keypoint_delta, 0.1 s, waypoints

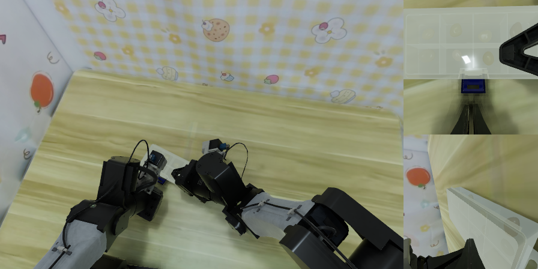R -100 685 204, -74 53 42, 47 85 -25, 0. L -160 709 165, 20 89 40, 89 1 -46, 7. Camera 723, -5 91 41, 100 5 0

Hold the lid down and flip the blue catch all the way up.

R504506495501507496502506495 L502498504508498500501498505
